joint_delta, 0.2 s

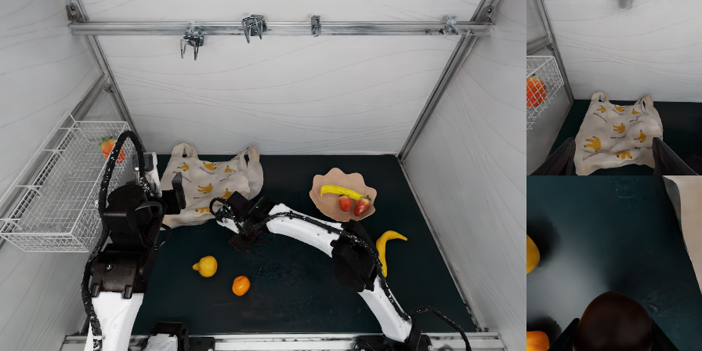R joints 54 132 115 -54 0 -6, 304 130 70, 17 26 -95, 87 -50 2, 58. L joints -4 48 66 -29 -5 0, 293 299 403, 98 2 -19, 2 -100 -1, 71. Camera -128 74 902, 65 -1 -76, -1 -100 1

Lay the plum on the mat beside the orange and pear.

R502508458569493504493 L498503501509501496501
